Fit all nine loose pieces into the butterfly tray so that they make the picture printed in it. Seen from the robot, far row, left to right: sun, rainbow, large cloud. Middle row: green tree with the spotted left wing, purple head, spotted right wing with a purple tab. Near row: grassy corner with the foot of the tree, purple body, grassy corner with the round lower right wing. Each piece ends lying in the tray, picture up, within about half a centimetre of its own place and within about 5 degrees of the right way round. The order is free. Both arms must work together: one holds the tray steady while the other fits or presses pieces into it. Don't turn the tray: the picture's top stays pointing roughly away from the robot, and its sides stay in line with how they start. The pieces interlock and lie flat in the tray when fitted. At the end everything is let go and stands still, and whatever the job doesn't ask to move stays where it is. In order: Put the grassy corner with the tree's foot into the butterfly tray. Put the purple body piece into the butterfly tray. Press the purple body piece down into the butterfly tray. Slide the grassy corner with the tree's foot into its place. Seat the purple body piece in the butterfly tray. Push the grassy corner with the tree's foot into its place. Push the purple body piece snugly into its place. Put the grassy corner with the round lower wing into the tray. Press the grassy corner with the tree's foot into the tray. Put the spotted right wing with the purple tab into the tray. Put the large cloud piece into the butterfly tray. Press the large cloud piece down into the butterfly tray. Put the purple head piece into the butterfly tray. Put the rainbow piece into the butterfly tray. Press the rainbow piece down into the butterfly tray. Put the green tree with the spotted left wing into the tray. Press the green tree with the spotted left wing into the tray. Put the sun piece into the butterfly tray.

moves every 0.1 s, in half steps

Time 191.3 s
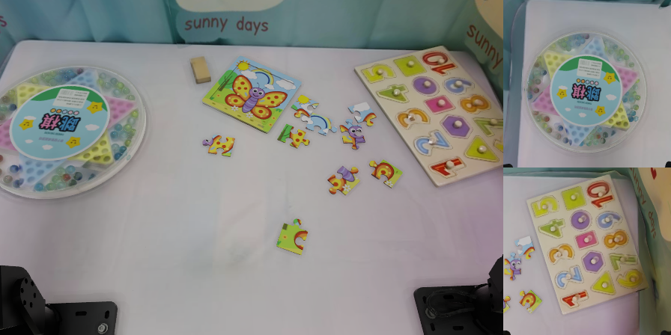C560 R600557335500588548600499501092 L423557331499587550600499504092

R481514510502496501460 L519512490497502501460
R464530520506492502460 L537524483495504502460
R447542530507488503460 L557536471490506503478
R440536536516490504460 L563532467494504504500
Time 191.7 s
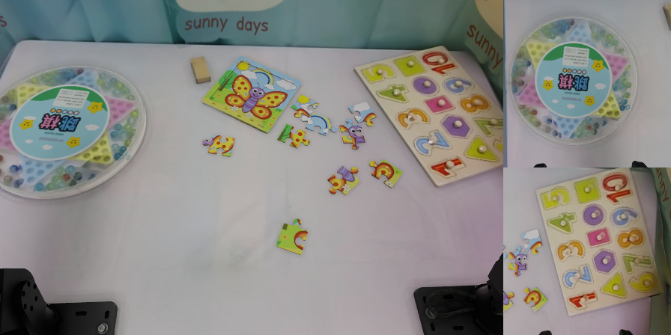C560 R594566337496590544600501508033 L431563328502590544600499497052

R438526542522492505460 L561528467496500505500
R458508535522498505477 L538518475498496506500
R459508537522500505500 L535520478498494506500
R455512542524498505500 L540524475498494506500
